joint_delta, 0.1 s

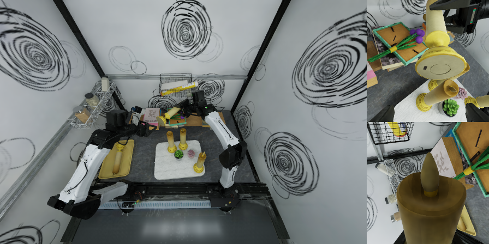R joints 24 106 114 -37 -33 79, 431 -3 361, 43 80 -43, -31 -31 -90, 40. L joints -17 67 83 -51 28 -5, 280 143 374, 58 -65 -49, -56 -76 34, 80. Camera -110 -40 885, 63 -1 -78, -1 -100 0

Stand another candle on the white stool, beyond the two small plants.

R422358417434366353484 L481536499523394249486
